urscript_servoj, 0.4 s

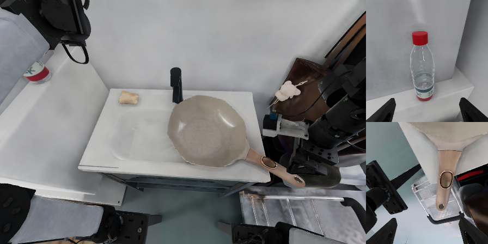R joints -12 85 75 -90 -3 -76, 204 -263 167, -17 10 -98, 88 -44 -20, 83. L joints 2 92 96 -37 -69 -30, 379 404 395, 26 94 -20, 96 -27 -3, 87. Camera 55 1 560, 52 8 -85, 9 -100 -4
servoj([-0.2152, 1.4892, 1.3008, -1.5705, -0.0605, -1.3301]) # right
rq_move(32) # right
servoj([0.0431, 1.6132, 1.6730, -0.6433, -1.2036, -0.5283]) # left
rq_move(20) # left

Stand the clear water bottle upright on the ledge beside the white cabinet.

servoj([-0.2208, 1.4999, 1.3075, -1.4718, -0.0459, -1.3006]) # right
rq_move(31) # right
servoj([0.0328, 1.6060, 1.6447, -0.6833, -1.2150, -0.5351]) # left
rq_move(18) # left
